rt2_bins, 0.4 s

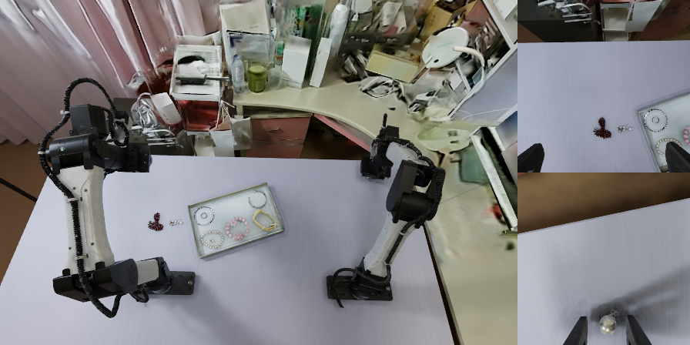R 408 -406 17, 12 -2 -99, -18 -98 0, 31. L 276 361 313, 47 2 -88, 1 -100 -2, 94. Camera -107 14 967, 48 0 -88, 3 -100 1

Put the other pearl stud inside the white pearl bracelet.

0 128 128 130 129 128 128 255 128 128 128 128 128 128 0
